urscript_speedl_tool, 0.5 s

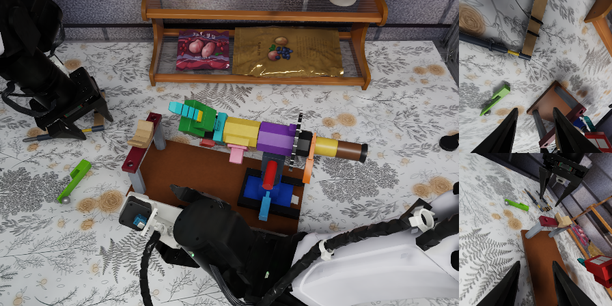R -85 504 269, -58 41 71, 46 -56 70, 50. L -232 491 420, 27 95 16, 82 -31 47, 56. Camera 590, 1 81 59, 100 -1 0

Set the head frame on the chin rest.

speedl(in_tool([0.000, 0.000, 0.000, 0.00, 0.00, 0.00]), a=5) # right
rq_move(122) # right
speedl(in_tool([0.029, -0.023, 0.040, 0.17, 0.48, 0.41]), a=5) # left
rq_move(107) # left
